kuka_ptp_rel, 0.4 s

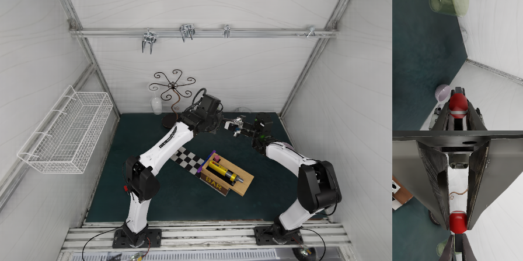R joints 14 94 63 24 -43 -57, 436 -88 281, 55 83 -10, 55 -28 78, 9. L joints -41 114 121 -44 -2 -99, 422 -60 301, 62 -49 -61, 55 -28 79, 19. Camera -135 66 887, 64 -2 -76, -2 -100 1

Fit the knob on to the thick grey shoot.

R: PTP_REL {A1 -0.35, A2 0.18, A3 -0.10, A4 0.34, A5 -0.19, A6 -0.09}
R: GRIP(24.2)
L: PTP_REL {A1 0.01, A2 -0.29, A3 -0.66, A4 0.22, A5 0.56, A6 0.02}
L: GRIP(0.0)
